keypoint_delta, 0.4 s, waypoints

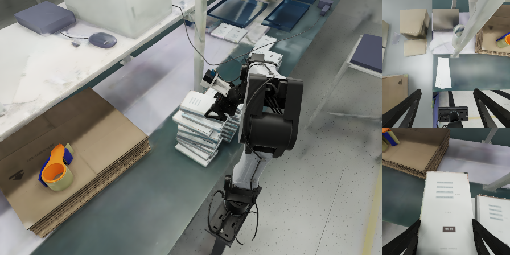R 78 596 580, -63 73 28, 39 -1 92, 84. L -468 412 -116, -40 87 30, 58 -1 81, 95. Camera 834, 1 77 63, 100 -1 0

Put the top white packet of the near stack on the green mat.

R389517378501500521510499503
